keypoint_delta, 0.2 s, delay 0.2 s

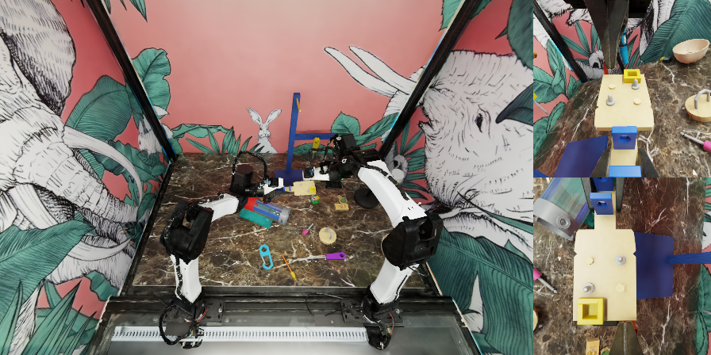R 195 667 511, -45 85 29, -6 -35 93, 0. L 74 702 498, 98 17 13, 6 35 -93, 20. Camera 886, 0 78 62, 100 0 0

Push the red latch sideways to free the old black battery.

R504497490500499502500499502 L500500500499493518501507481
